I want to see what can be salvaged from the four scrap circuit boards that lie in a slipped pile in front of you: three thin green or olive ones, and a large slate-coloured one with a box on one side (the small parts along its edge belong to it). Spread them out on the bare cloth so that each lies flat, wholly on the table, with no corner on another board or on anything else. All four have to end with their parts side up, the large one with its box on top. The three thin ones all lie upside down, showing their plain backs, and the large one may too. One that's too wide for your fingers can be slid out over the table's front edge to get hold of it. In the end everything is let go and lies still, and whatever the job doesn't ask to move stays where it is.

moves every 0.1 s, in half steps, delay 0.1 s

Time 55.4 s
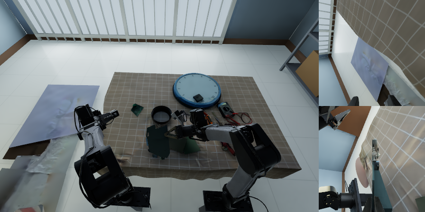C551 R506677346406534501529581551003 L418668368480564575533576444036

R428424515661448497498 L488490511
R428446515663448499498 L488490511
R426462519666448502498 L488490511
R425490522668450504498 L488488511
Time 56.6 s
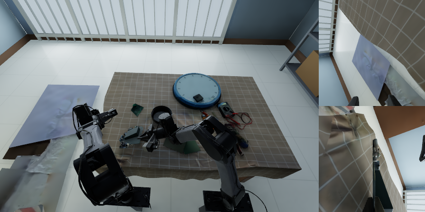C551 R471687346406532494468414541003 L416667369479563575533577445036

R467530527566490513498
R480516523545496509498
R486512521530500508498
R492508520520502506498
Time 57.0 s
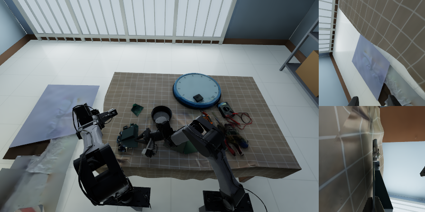C551 R465695347405529494470405508003 L416667369479563575533577445036

R493508518513504505498
R493504516511504504498
R495504515509504504498
R495502515509504502498
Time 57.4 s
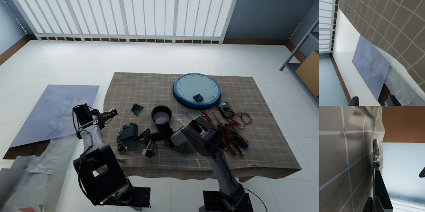C551 R465696347404528495472404504003 L416667369479563575533577445036

R495502515509504502498
R495502513507504503498
R495502515507504503498
R497500513507504503499
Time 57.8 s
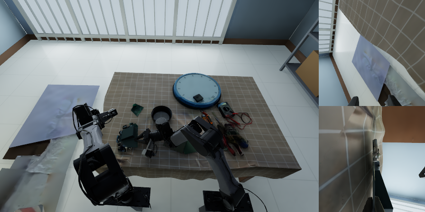C551 R465697347404528495472404503003 L416667369479563575533577445036

R498500511504504501498
R499498506
hold
hold
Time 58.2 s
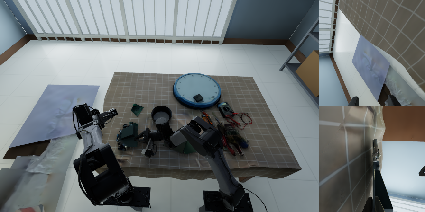C551 R464697349404527497473404502003 L416667369479563575533577445036

hold
hold
hold
R500498500500500498540
R500498498502500498540
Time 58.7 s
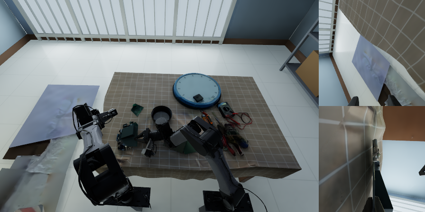C551 R464697349404527498473404502009 L416667369479563575533577445036

R498500498501500494536
R500500498498500492511
R504500497498500488506
R509500496497500486500
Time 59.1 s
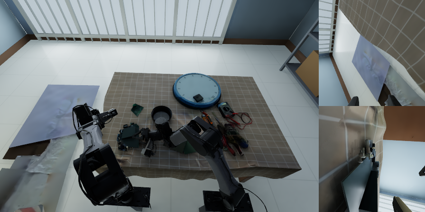C551 R464697349404528498472404500051 L416667369479563575533577445036

R522496496497500486500
R534492495495500487500
R548492496495500487500
R558490494494500489500
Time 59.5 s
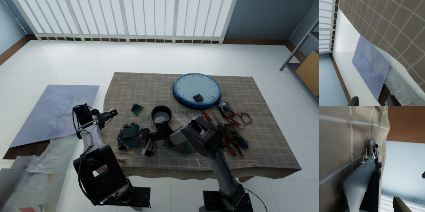C551 R465698349405532498468405498051 L416667369479563575533577445036

R562482495494502491500
R558476492492500493500
R552470485489500494500
R552466483484500493500
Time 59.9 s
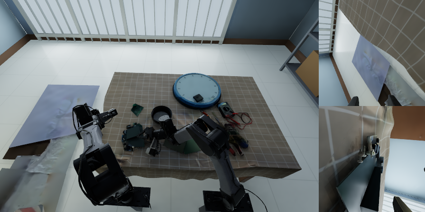C551 R472697351407536500464407499051 L416667369479563575533577445036

R561476477459516480500
R568488474434532469500
R588498471406558452500
R606508472385580438500
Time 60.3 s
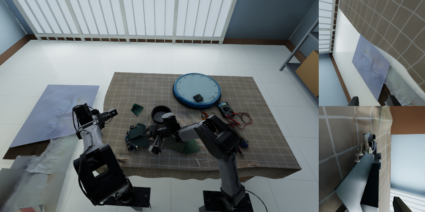C551 R478693350410543503458411515051 L416667369479563575533577445036

R621514471381598431500
R629516471383608426500
R628512475394616424500
R630508475402620422500
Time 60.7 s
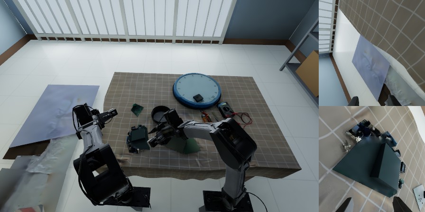C551 R490692350429570510455444570051 L416667369479563575533577445036

R633508470416622421500
R635508464426622419500
R629510461441616420500
R620518461451608422500
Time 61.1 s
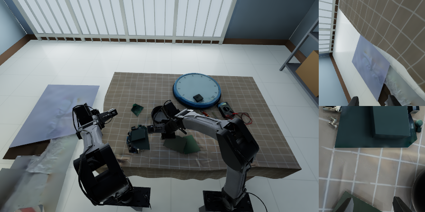C551 R503690353461591513493482598051 L416667369479563575533577445036

R608534457459588429500
R599540457467572438500
R581534457476550452500
R564524462482534465500
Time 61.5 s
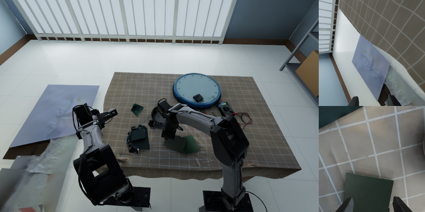C551 R513693353490599509529494595051 L416667369479563575533577445036

R548516467487520476500
R537514470488512482500
R533514471488508484500
R530514469487506484500
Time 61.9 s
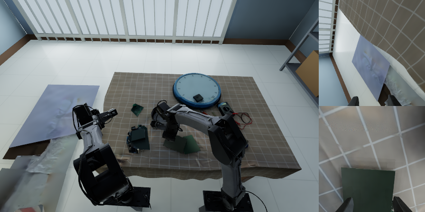C551 R516695352497600509537493593051 L416667369479563575533577445036

R530512469487506484500
R530512469487506484500
R530510469487504486500
R530508469489504486500
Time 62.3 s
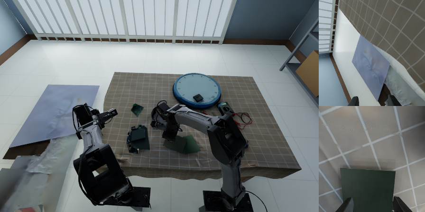C551 R516695352498600508538493592051 L416667369479563575533577445036

R527508472489504486500
R523508475490502490500
R518506480492502491500
R512506487495500495500
